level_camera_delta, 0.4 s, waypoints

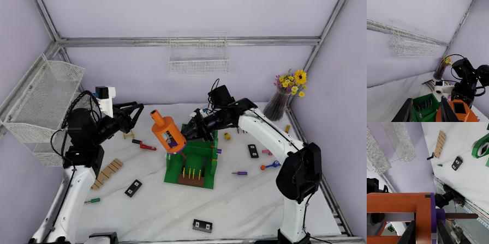R 7 616 445, -88 41 -22, 46 85 -24, 24. L -150 496 478, 67 -2 74, 68 -38 -62, 37. Camera 878, 0 77 64, 100 0 0

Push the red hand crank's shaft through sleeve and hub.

R500500500500500500476 L496584583493493557501
